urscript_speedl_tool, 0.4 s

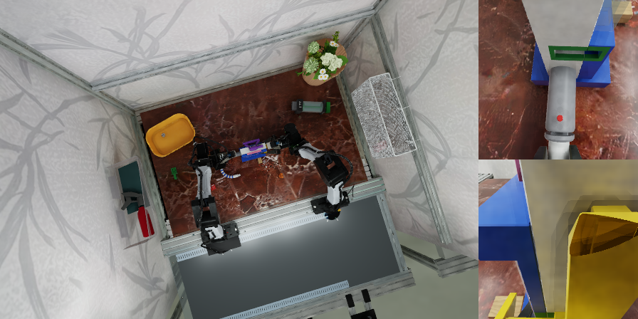R 117 1326 123, -94 25 -25, -26 -1 97, 41. L -61 1333 82, 64 73 23, 31 3 -95, 15. Camera 1378, 0 100 5, 100 0 0

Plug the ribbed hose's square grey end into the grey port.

speedl(in_tool([0.000, -0.004, 0.003, 0.02, 0.00, 0.00]), a=5) # right
rq_move(174) # right
speedl(in_tool([0.003, 0.001, 0.002, -0.06, -0.01, -0.03]), a=5) # left
rq_move(255) # left
